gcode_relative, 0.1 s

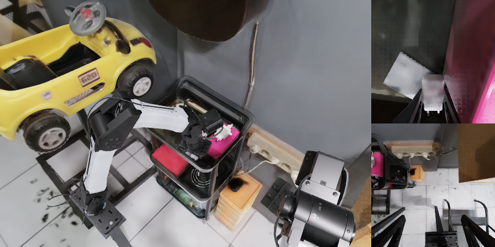R 278 -221 300, 47 -2 -88, -3 -100 1, 95. L 386 151 21, 22 4 -97, 17 -99 0, 36. Camera -34 -174 862, 46 42 -78, 67 -74 0

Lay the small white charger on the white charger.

T2 G91 G1 X-1.4 Y0.5 Z2.5 A0.1 B0.4 C0.1 S15.6
